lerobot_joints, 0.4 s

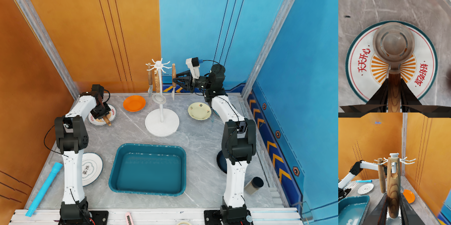R joints 6 123 105 30 -75 15, 508 -88 353, 16 99 6, 99 -16 -3, 23. L joints 2 142 123 -54 -7 -36, 549 343 32, 29 13 -95, 62 -78 9, 23. Camera -124 -54 868, 64 0 -77, -1 -100 0
{"right_j1.pos": 5.5, "right_j2.pos": 122.6, "right_j3.pos": 104.9, "right_j4.pos": 30.3, "right_j5.pos": -74.6, "right_j6.pos": 14.6, "right_grip.pos": 26, "left_j1.pos": 1.9, "left_j2.pos": 142.0, "left_j3.pos": 123.2, "left_j4.pos": -54.3, "left_j5.pos": -6.7, "left_j6.pos": -36.2, "left_grip.pos": 25}

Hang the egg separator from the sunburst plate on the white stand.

{"right_j1.pos": 6.2, "right_j2.pos": 122.4, "right_j3.pos": 104.7, "right_j4.pos": 30.3, "right_j5.pos": -74.3, "right_j6.pos": 14.4, "right_grip.pos": 20, "left_j1.pos": 1.8, "left_j2.pos": 140.7, "left_j3.pos": 126.4, "left_j4.pos": -58.4, "left_j5.pos": -6.7, "left_j6.pos": -36.3, "left_grip.pos": 18}
